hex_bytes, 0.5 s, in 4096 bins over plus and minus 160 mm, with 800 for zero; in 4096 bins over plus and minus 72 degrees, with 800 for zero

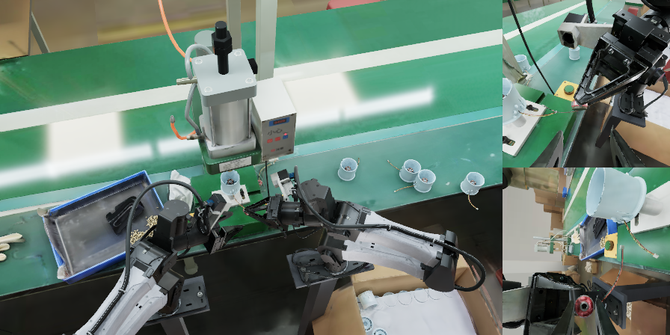R -1 1023 589, -93 29 22, 32 94 13, 18. L -45 1023 560, 81 35 47, 52 -6 -85, 43. Camera 1215, 0 82 58, 100 0 0

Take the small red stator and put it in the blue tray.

800800800800800800FFF7FB8078027F97FF8028B7
